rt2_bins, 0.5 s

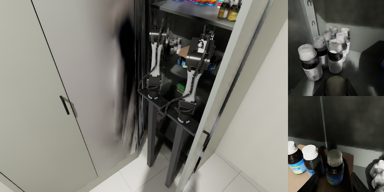R 425 60 218, 95 26 -19, 26 -96 1, 50. L 398 400 104, 91 37 -18, 38 -93 1, 30. Camera -564 -450 696, 48 58 -66, 77 -64 0

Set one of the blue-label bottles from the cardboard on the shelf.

0 134 130 128 128 128 128 120 129 128 133 131 125 128 118
